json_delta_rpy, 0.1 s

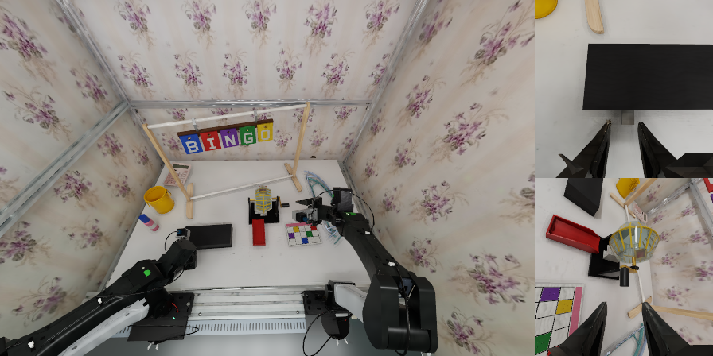R 308 -200 165, 49 72 -50, 69 3 72, 45. L 170 248 49, 58 4 -82, 6 -100 0, 36. Camera -56 -60 791, 64 -2 -77, -2 -100 1

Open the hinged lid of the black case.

{"left": {"position": {"x": 1.6, "y": 0.4, "z": -2.3}, "rotation": {"roll": 0.1, "pitch": 0.2, "yaw": -0.1}, "grip": 0.38}}
